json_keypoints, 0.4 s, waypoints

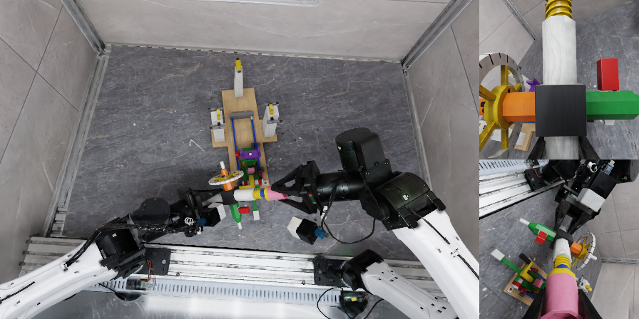R 161 -68 259, -2 83 -56, 42 52 74, 31. L 163 69 168, 51 -79 -34, -82 -32 -48, 26. Camera 23 20 829, 34 1 -94, 6 -100 1
{"right": {"points": [163.2, -167.4, 326.8, 150.6, -81.4, 240.3, 172.1, -55.2, 278.1]}, "left": {"points": [102.0, 164.1, 208.3, 144.2, 61.5, 156.9, 181.6, 76.1, 179.0]}}

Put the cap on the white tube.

{"right": {"points": [161.9, -160.8, 324.4, 153.6, -70.9, 243.3, 169.6, -52.4, 270.3]}, "left": {"points": [101.7, 163.8, 208.2, 149.5, 63.5, 160.2, 175.4, 73.6, 175.6]}}
